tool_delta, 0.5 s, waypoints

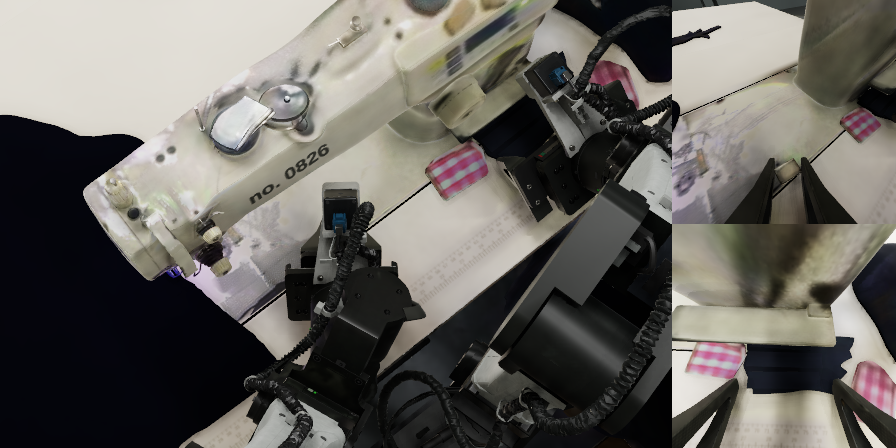R 208 979 346, -41 74 53, 77 -3 64, 94. L 5 965 245, -1 52 86, 100 -2 2, 27. Camera 1005, 0 97 25, 100 0 0

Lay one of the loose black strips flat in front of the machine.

R488493512505498505500 L485445492550511476481
